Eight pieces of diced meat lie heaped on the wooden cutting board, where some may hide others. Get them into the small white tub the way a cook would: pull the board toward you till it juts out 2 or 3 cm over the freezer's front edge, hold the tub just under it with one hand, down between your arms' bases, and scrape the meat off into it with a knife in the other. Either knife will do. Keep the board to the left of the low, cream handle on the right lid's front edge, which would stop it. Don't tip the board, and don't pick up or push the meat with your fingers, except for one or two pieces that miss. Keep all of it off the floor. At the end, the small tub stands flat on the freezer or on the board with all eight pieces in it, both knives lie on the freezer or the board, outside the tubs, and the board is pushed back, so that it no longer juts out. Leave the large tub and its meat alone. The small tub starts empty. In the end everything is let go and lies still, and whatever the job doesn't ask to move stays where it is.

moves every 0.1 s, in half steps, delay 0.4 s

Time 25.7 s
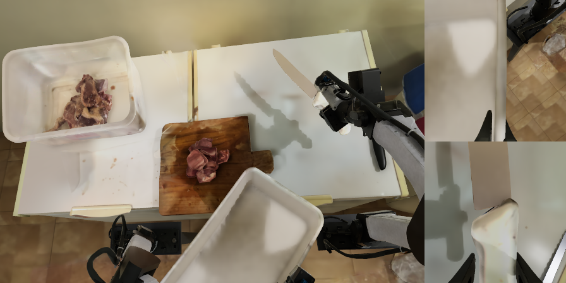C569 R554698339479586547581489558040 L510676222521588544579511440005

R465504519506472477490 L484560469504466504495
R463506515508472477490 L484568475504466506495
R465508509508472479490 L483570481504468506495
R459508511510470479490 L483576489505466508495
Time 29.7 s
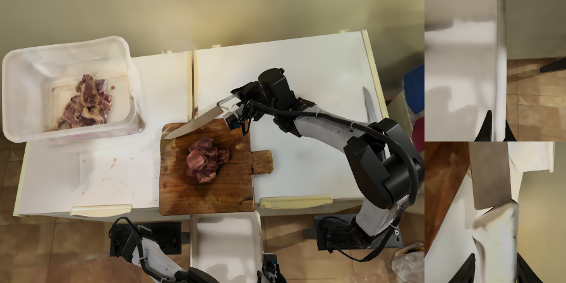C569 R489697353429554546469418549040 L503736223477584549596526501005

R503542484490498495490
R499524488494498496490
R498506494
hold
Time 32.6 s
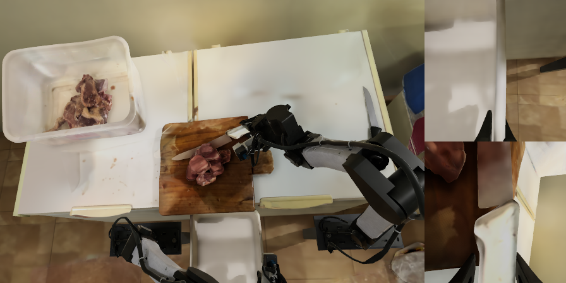C569 R495712331430557543469422554040 L503735223477584549596526500005

R519504428502494496490
R518506426502492496490
R518508426502492496490
R520508426502492496490
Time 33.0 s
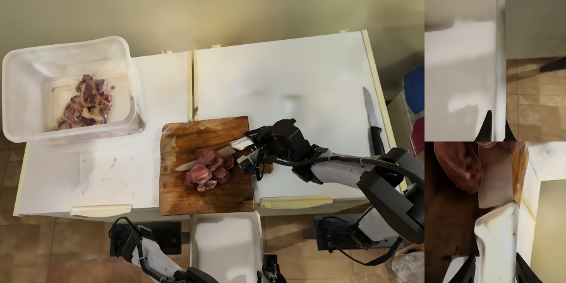C569 R499711322430557543469421553040 L503735223477584549596526500005

R520510426502494496490
R520510426502494494490
R520512426502494494490
R520514426502496494490
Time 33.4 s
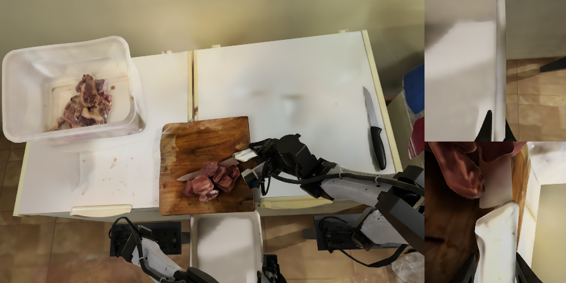C569 R501710312430556543469421553040 L503735223477584549596526500005

R520518426499500492490
R516518427499506492490
R517520429499512492490
R519522432499516492490
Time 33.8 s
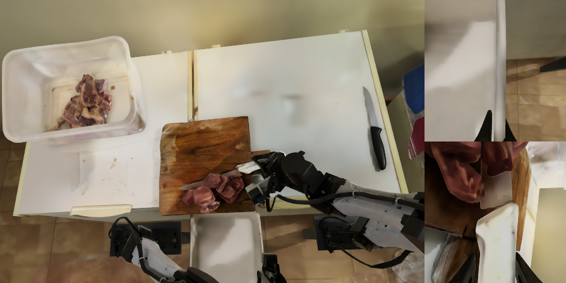C569 R503709302429555544470420552040 L503735223477584549596526500005

R521522438499522490490
R524522446501524490490
R523520456501522492490
R520518466503516492490
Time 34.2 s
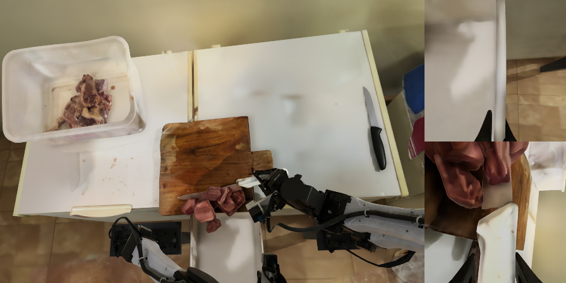C569 R503708290430555546472420553039 L503735223477584549596526500005

R518514475503510490490
R514512479505508490490
R513510483505504488490
R511510489505502488490
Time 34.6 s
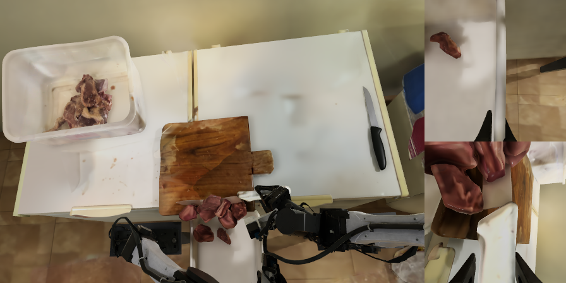C569 R504709280435555553479420557039 L503735223477584549597526500006

R509504491507494489490
R509500489507486489490
R509498489507484489490 L498496500
R507498489507482489490
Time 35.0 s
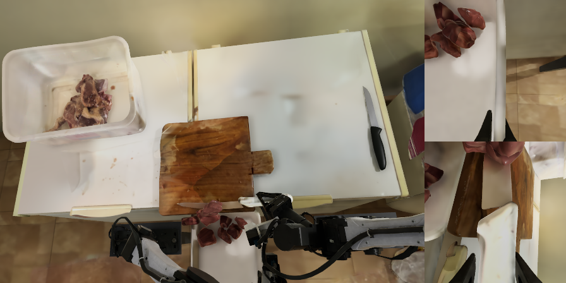C569 R505709276438555555482421559039 L503736223477584549597526500006

R506502494507486489490
R508504495505490492490
R508506499505494492490
R506506502506496494490
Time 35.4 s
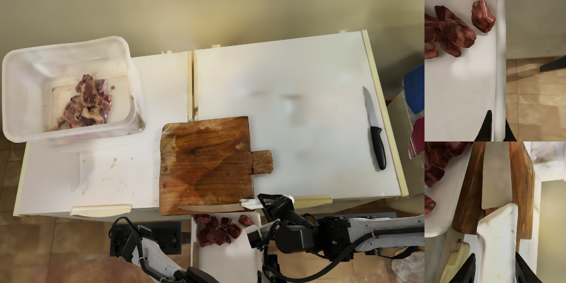C569 R506708274437556554479421558039 L503736223477584549596526500006

R502496506506500500490
R503494508506502502490
R503494508506502502490
R501492508504504502490
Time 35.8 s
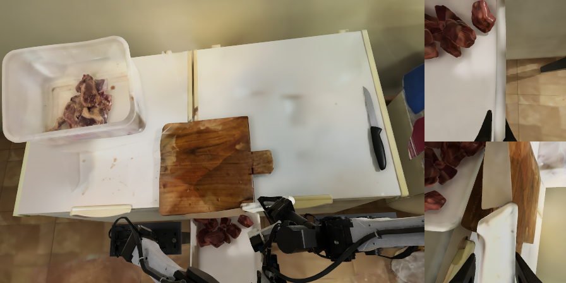C569 R506710273436559550472422556039 L502735223477584549596527500006

R500492506
R498492506
R498492504
R498494502
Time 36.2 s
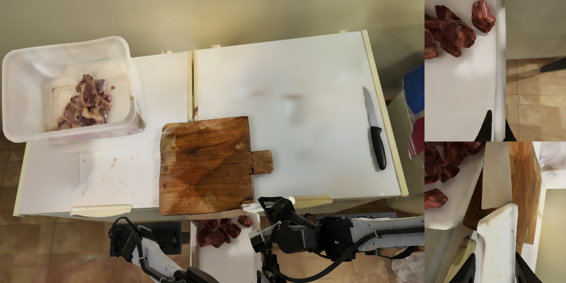C569 R507710273436559550470422555039 L502735223477584549596527500006

R498494502
R498496502
R498496502
R498496502
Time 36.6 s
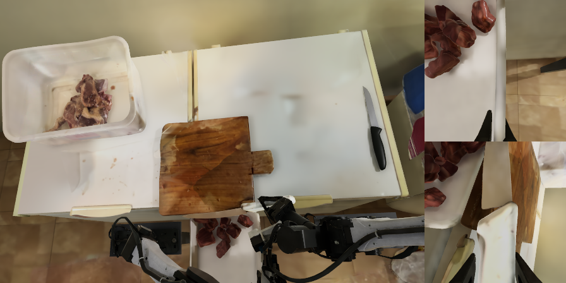C569 R507710273437558551471421554039 L502735223477584549596527501006

R498496502
R498496502
R498496500
R498496500
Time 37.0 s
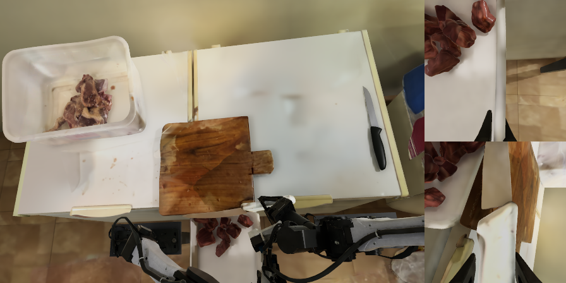C569 R507710273437558551471421554039 L503735223477584549596526501006

R498496500
R496496500
R496496500
R496496500
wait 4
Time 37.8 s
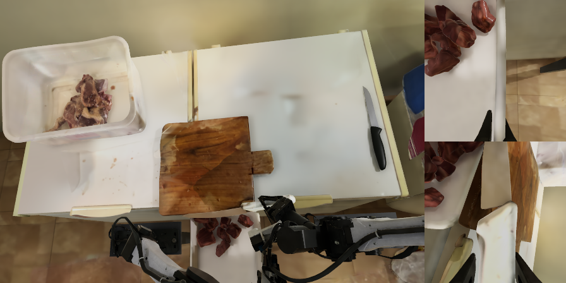C569 R507709274437558552472421554039 L503735223477584549596526501006

R506488502
R513474507
R523450514498500502490 L502498494
R528434522496502504490 L503496490498500500495
R521440518496500506490 L503496490
R524458522491508509490 L500496474492500503495
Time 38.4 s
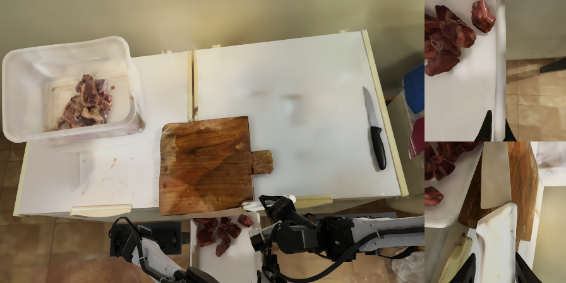C569 R508708274438559552471421554039 L503735223477584549596526501006

R534478526484516505490 L499494458488500503495
R543492533476526506490 L498492444484498503495
R541494533473534512490 L497494434482496503495
R539496533469536516490 L493490430482496503495
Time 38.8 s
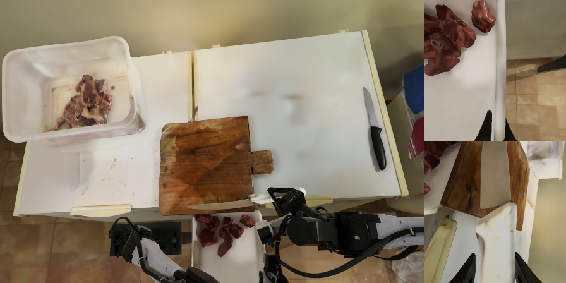C569 R513699278439558554475421556039 L504734223478584550597525500006

R541500533469538516490 L489490431482498503495
R536502531469536516490 L487478429486502501495
R532502526471532514490 L486462427488506497495
R521502516475522514490 L489462433488506495495
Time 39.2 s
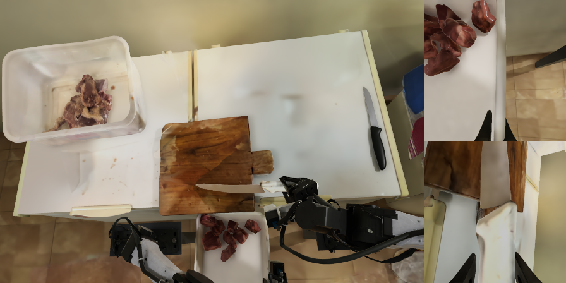C569 R521697284447562558485426565039 L506730219481585548597524495006

R519502517475522514490 L493450436487508491495
R524504520475524514490 L498430442487512487495
R519502517477520512490 L500426450489510487495
R521504516477522512490 L505414456489514483495
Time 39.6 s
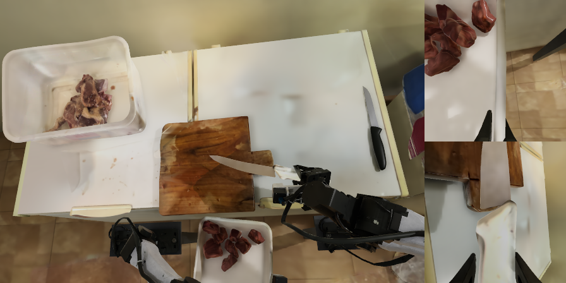C569 R530697292459568562508436576039 L506724209485587548596524487006

R526506520473524512490 L505410463491516483495
R519508515477518510490 L502428474491512487495
R517506517477518512490 L503422484493514486495
R519506519475522514490 L505416490493518484495
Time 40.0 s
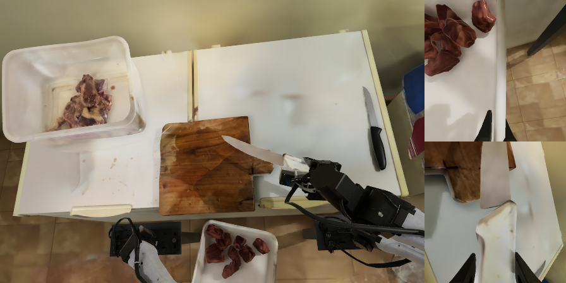C569 R535696297466571562525444579039 L505716203493587548595521477006

R515506517477518512490 L503426492495516486495
R515506515479518512490 L506418502495518486495
R517506517477520514490 L509414511499518488495
R517504519479520514490 L511418515499518488495
